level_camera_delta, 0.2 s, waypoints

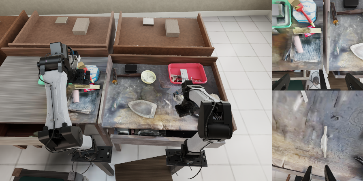R 270 874 416, 0 100 -4, 95 1 32, 22. L -278 612 477, 2 90 43, 100 0 -4, 95. Camera 917, 0 83 56, 100 0 0

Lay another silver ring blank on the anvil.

R506502503503494501501
